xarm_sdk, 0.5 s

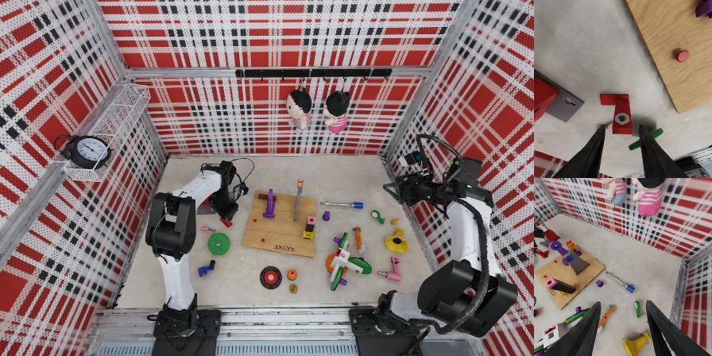R 346 -357 281, 72 41 -57, 49 -87 -1, 61. L 358 215 75, -1 0 -100, -71 -70 1, 46. Camera -126 56 880, 64 0 -77, -1 -100 0
right.set_servo_cartesian([346.2, -357.4, 281.4, -179.5, -55.4, 29.0])
right.set_gripper_position(550)
left.set_servo_cartesian([357.6, 215.0, 74.8, 179.7, 0.1, -45.3])
left.set_gripper_position(418)

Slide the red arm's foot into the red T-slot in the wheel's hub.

right.set_servo_cartesian([346.2, -357.4, 281.6, -179.5, -55.4, 29.1])
right.set_gripper_position(543)
left.set_servo_cartesian([359.4, 214.7, 54.4, 180.0, -0.2, -45.4])
left.set_gripper_position(413)
